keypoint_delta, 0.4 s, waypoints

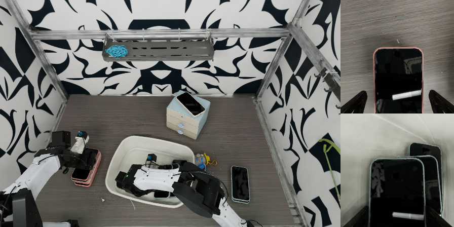R -31 876 324, 42 79 45, 90 -42 -10, 74. L -375 833 397, 6 92 39, 99 0 -16, 90. Camera 910, 0 78 62, 100 0 0

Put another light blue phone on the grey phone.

R500493500532486494460521502 L501501496504502498495501499
